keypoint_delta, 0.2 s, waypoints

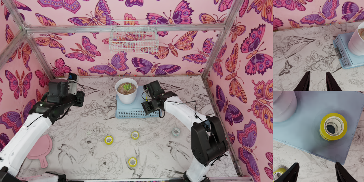R 78 767 514, -16 88 45, 91 -5 41, 68. L -286 634 500, 13 60 79, 99 0 -16, 30. Camera 892, 0 77 63, 100 0 0

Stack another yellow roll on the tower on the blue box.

R490502474488496495490496511 L500500500505500499496500501
